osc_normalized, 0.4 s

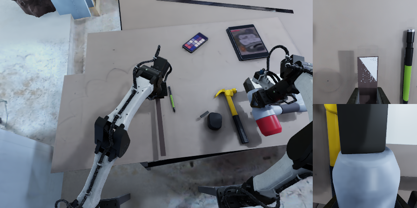R 349 -434 110, 6 8 -100, 16 -98 -7, 60. L 461 -2 54, 18 -11 -98, -1 -99 11, 21. Camera 80 26 791, 42 -2 -91, -10 -100 -2

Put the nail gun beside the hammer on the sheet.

[0.007, -0.052, -0.083, 0.000, 0.004, -0.092, 0.59, -0.002, -0.002, -0.004, 0.004, 0.001, -0.005, 1.00]
